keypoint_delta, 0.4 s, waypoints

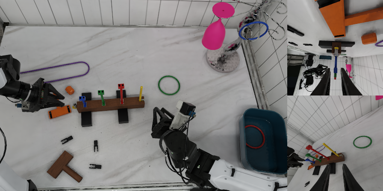R 99 698 273, -30 27 91, 82 55 11, 29. L -244 750 321, 74 68 4, -11 6 99, 23. Camera 849, 6 90 42, 100 -6 0

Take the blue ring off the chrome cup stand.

R539495512526468516522491506 L500492500497501508498503499
